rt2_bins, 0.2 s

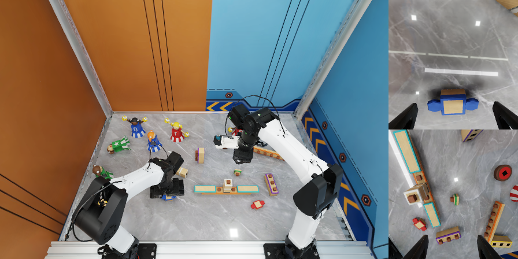R 317 -120 197, 11 6 -99, 97 -23 10, 62. L 223 173 30, 4 -2 -100, 9 -100 3, 92. Camera -122 63 883, 64 0 -77, 0 -100 0

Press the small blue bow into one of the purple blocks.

0 128 128 128 128 128 128 86 126 129 125 128 129 128 0
